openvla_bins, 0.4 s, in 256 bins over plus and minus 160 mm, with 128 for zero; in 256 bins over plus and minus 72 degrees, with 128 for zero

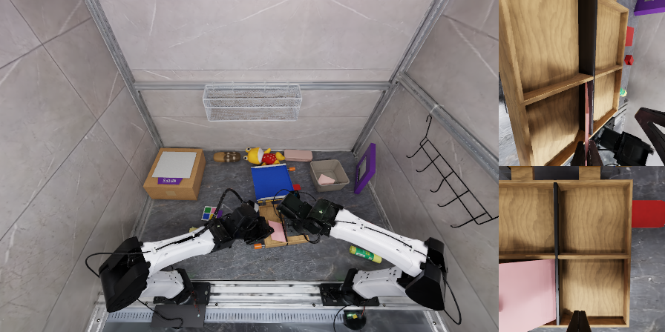R 167 223 756, -4 33 94, 99 -10 8, 0. L 80 246 766, 75 21 63, 62 -57 -55, 2. Camera 892, 0 -65 -76

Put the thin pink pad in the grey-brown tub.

128 129 129 127 128 127 0 115 105 97 128 128 128 0
